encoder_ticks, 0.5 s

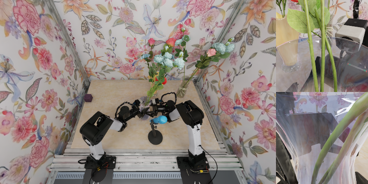R joints 21 126 50 87 -69 10, 341 0 126, -1 100 6, 100 1 0, 75. L joints -33 103 34 67 21 0, 344 3 162, 58 -81 -1, -81 -58 0, 64. Camera -131 55 881, 64 0 -77, 0 -100 0
2285,3485,2614,3039,1266,2164,75,1668,3219,2437,2812,2287,2044,64

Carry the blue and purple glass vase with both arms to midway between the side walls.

2283,3485,2616,3022,1257,2154,93,1667,3217,2436,2806,2285,2037,93
